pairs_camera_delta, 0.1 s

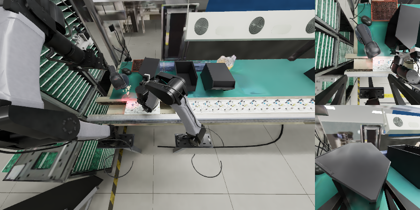R -53 -174 661, 26 -82 50, 96 22 -14, 66. L -294 -175 425, 3 6 100, 100 -2 -2, 92. Camera 565, -2 -52 -85

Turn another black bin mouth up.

R: position x=-4 y=+2 z=+5 rotation rx=-0.6 ry=-0.4 rz=-1.6 grip=-41 | L: position x=+0 y=+0 z=+0
